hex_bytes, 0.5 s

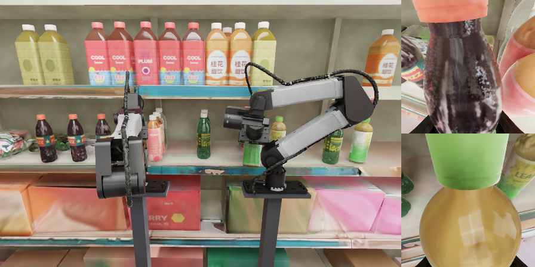R 202 262 801, 16 60 78, 97 3 -22, 63. L -272 254 856, -28 47 84, 96 7 28, 61. Camera 391, 0 28 96, 100 0 0

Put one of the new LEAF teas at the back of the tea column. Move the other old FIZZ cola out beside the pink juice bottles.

956419A06958A5C7CBC5C8D5680A77541A8F926C79
